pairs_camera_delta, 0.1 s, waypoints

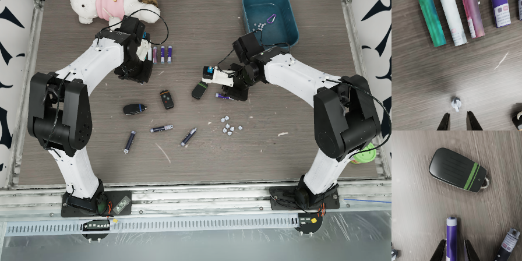R 93 -126 902, -40 19 90, 15 -95 27, 20. L -178 -173 910, 4 13 99, 96 26 -7, 19. Camera 861, 1 -29 -96

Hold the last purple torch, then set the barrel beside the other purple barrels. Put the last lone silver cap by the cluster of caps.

R: position x=-1 y=-1 z=-4 rotation rx=+0.3 ry=+0.0 rz=+0.2 grip=+21 | L: position x=+0 y=+0 z=+0 rotation rx=+0.6 ry=-0.1 rz=+0.0 grip=+15
